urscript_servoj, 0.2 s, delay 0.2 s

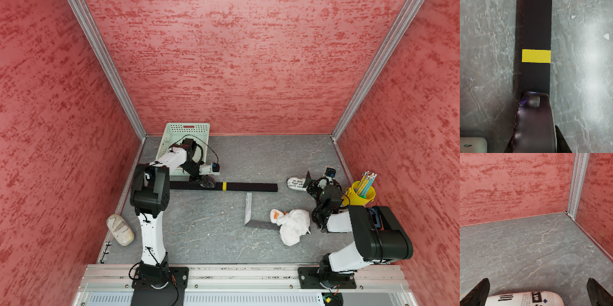R joints -2 90 15 64 10 4, 377 -346 132, 96 -21 -18, -22 -98 -3, 94. L joints -9 121 90 -55 28 82, 395 162 60, -2 -47 -88, -100 3 0, 30. Camera -118 47 899, 63 0 -78, 0 -100 0
servoj([-0.0320, 1.5675, 0.2684, 1.1149, 0.1830, 0.0668]) # right
rq_move(0) # right
servoj([-0.1559, 2.1140, 1.5686, -0.9579, 0.4871, 1.4249]) # left
rq_move(173) # left

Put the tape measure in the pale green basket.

servoj([-0.1420, 2.0226, 1.7296, -1.1763, 0.4802, 1.3440]) # left
rq_move(255) # left
